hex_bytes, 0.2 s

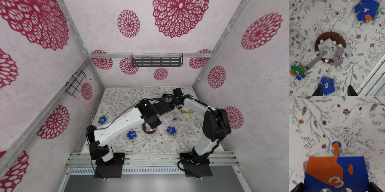R 216 703 466, -36 87 33, 60 -6 80, 80. L 58 558 243, 17 96 23, 51 12 -85, 33. Camera 799, 0 77 64, 100 0 0

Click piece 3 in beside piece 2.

8927527737E58F185C95D8BD7A37FB773862733AA0
